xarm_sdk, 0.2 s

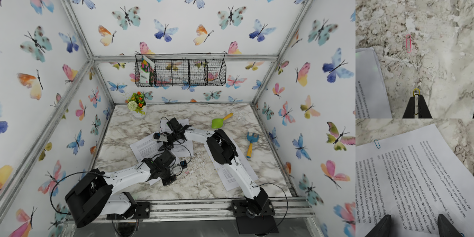R 357 178 16, -11 76 -64, 99 16 3, 60. L 148 84 45, 9 -44 -89, -95 -30 5, 6. Camera -122 73 873, 63 -2 -77, -2 -100 0
right.set_servo_cartesian([357.4, 177.7, 16.3, 177.6, -50.5, 101.3])
right.set_gripper_position(542)
left.set_servo_cartesian([147.8, 84.2, 44.5, 176.8, -26.6, -71.3])
left.set_gripper_position(55)

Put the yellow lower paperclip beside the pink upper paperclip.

right.set_servo_cartesian([357.2, 171.8, 3.5, 178.4, -48.0, 100.2])
right.set_gripper_position(535)
left.set_servo_cartesian([164.9, 54.7, 33.8, 179.8, -29.1, -69.6])
left.set_gripper_position(0)
